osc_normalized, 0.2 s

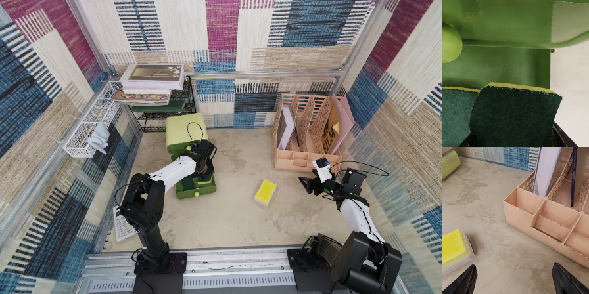R 298 -334 147, 79 38 -48, 42 -91 -1, 80. L 378 144 92, 42 0 -91, 20 -97 9, 62. Camera -128 55 880, 64 0 -77, -3 -100 -2

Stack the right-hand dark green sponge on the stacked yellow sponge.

[0.000, 0.000, 0.000, 0.000, 0.000, 0.000, -0.71, -0.008, -0.121, 0.153, 0.012, 0.004, -0.014, -0.26]
